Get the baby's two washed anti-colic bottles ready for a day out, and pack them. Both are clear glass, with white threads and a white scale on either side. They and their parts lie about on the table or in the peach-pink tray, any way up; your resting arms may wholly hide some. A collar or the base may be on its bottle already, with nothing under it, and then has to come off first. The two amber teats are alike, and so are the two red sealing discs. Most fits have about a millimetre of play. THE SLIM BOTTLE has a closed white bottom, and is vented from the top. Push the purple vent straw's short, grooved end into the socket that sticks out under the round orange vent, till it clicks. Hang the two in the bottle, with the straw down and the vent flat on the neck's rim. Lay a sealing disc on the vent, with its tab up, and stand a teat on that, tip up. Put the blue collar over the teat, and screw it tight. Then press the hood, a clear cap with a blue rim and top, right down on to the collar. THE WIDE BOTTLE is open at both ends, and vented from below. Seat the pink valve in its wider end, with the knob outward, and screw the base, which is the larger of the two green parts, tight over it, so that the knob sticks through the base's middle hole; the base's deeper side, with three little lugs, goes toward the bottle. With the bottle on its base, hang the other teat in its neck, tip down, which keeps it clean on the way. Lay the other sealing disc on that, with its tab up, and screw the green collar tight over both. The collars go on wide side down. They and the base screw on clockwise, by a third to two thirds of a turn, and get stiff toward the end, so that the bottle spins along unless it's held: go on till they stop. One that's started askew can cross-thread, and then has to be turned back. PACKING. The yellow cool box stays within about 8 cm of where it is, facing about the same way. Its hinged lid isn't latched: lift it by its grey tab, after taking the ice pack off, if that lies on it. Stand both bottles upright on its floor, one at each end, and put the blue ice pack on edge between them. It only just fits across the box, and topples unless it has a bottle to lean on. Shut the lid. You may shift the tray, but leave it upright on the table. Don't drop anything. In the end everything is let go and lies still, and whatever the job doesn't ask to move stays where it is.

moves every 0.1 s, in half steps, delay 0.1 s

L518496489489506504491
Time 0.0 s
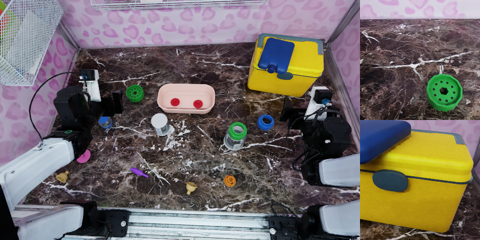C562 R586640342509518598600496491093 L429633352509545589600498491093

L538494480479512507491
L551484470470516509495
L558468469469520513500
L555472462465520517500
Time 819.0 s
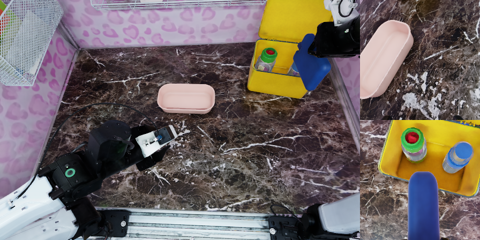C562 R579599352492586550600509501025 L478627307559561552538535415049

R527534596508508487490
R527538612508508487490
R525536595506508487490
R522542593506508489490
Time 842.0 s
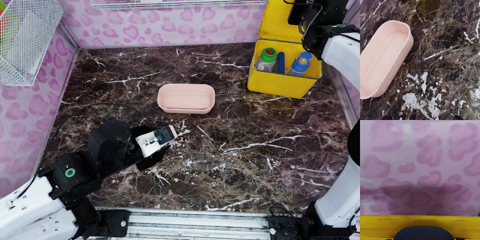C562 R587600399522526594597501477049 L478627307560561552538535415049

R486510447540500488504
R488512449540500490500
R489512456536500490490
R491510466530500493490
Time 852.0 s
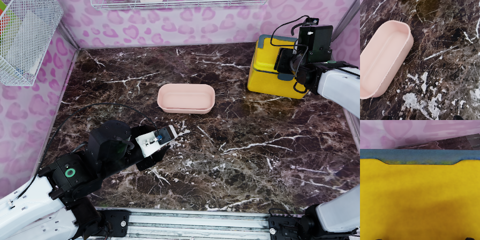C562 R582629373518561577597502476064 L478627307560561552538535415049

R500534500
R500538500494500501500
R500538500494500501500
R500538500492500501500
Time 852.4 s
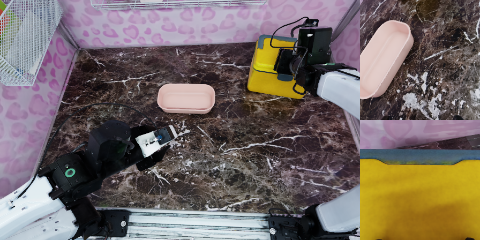C562 R582630373518561578597502476064 L478627307560561552538535415049

R500534502492500501500
R500534502492500501500
R500534502492500501500
R500532502492500501500
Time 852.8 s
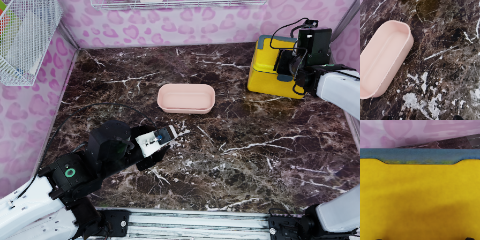C562 R582630374518560578597503476064 L478627307560561552538535415049

R500532498492500501500
R499532494490500500500
R499532492488498500500
R500500500500500500500
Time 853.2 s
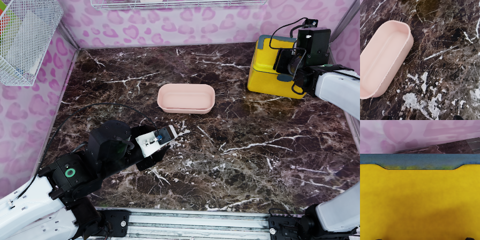C562 R582630375519559579597503475064 L478627307560561552538535415049

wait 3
R496480487
R494460475
R489434456
R483408441
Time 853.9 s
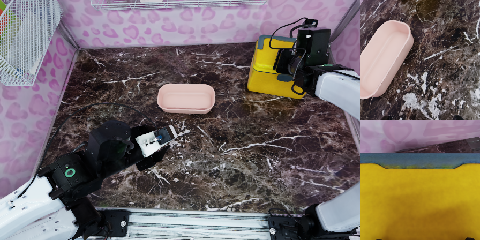C562 R581630374518560578597502475064 L478627307560561552538535415049

R483378432506500499500
R483358428512502500500
R487358433514504500500
R490368436512504500500
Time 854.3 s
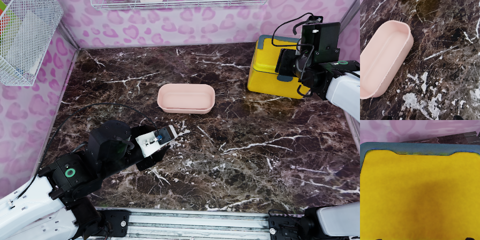C562 R578620364517563576597501477064 L478627307560561552538535415049

R494396448510504500500
R498420459508504499500
R502440474508504499500
R505446485510504502500
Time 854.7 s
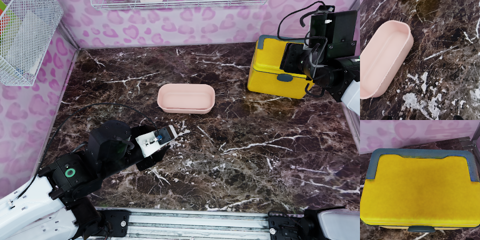C562 R576610357518563576597501477064 L478627307560561552538535415049

R506444491514504502500
R505440497518504501500
R504438499520502501500
R504438499520502501500
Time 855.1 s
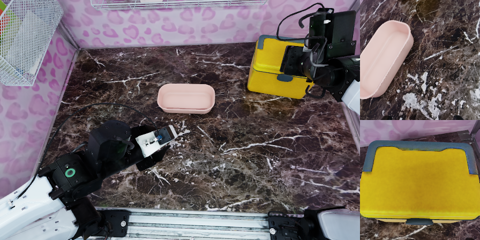C562 R576611355518565574597500476064 L478627307560561552538535415049

R502442500518502501500
R502456502514502500500
R501480506508502501500
R499498504
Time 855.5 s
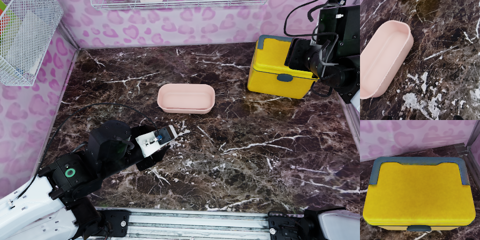C562 R576603355519559578597502475064 L478627307560561552538535415049

R497504504
R497504504
R498504502
R500506502
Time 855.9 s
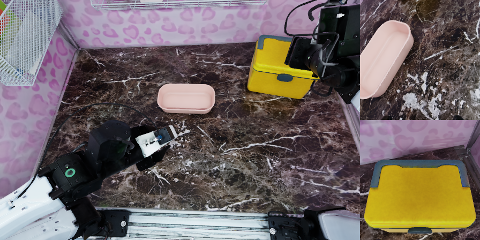C562 R576602355519558579597503475064 L478627307560561552538535415049

R500506502
R500506502
R500506500
R500506502
R500506502
R500506500
R500504500
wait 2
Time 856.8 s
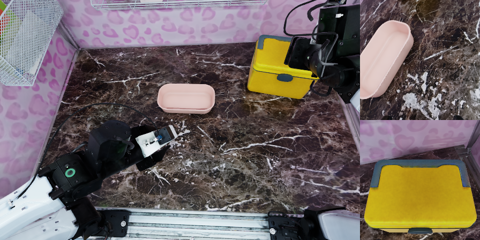C562 R576603355519558579597503475064 L478627307560561552538535415049

hold
hold
hold
hold
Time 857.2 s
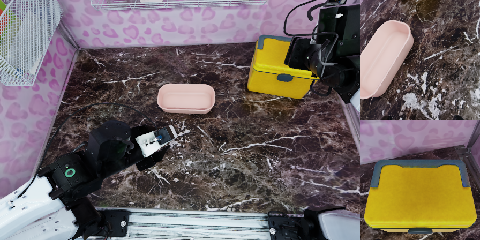C562 R576603355519558579597503475064 L478627307560561552538535415049

hold
hold
hold
hold
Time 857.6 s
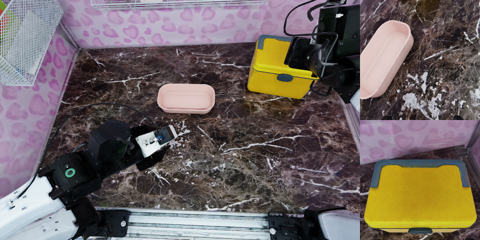C562 R576603355519558579597503475064 L478627307560561552538535415049

hold
hold
hold
hold
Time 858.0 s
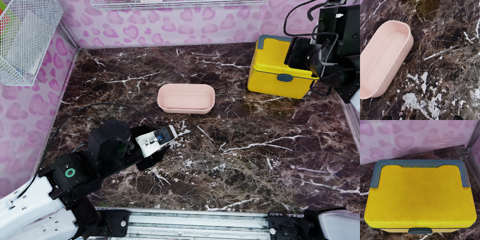C562 R576603355519558579597503475064 L478627307560561552538535415049

done
